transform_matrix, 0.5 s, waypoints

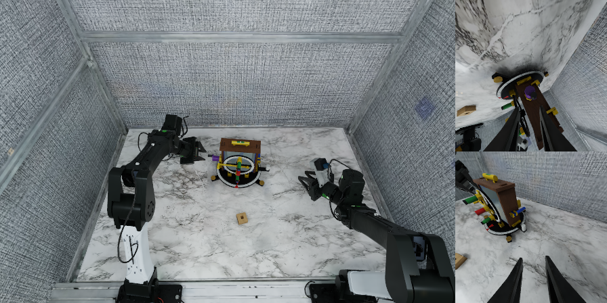R 367 -229 139, 77 52 -36, 56 -83 0, 33. L 475 156 129, 30 -59 -75, 91 -6 41, 31. Camera -119 60 885, 63 0 -78, -1 -100 0
right matrix: 0.299 0.562 0.771 0.367 0.204 -0.827 0.523 -0.229 0.932 0.001 -0.362 0.139; gripper: 0.033
left matrix: 0.291 0.908 0.301 0.475 0.806 -0.063 -0.588 0.156 -0.515 0.414 -0.751 0.129; gripper: 0.031

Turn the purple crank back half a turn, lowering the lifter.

right matrix: 0.307 0.564 0.767 0.367 0.204 -0.826 0.526 -0.229 0.930 -0.005 -0.369 0.139; gripper: 0.034
left matrix: 0.313 0.897 0.312 0.482 0.800 -0.071 -0.596 0.152 -0.513 0.435 -0.740 0.132; gripper: 0.032
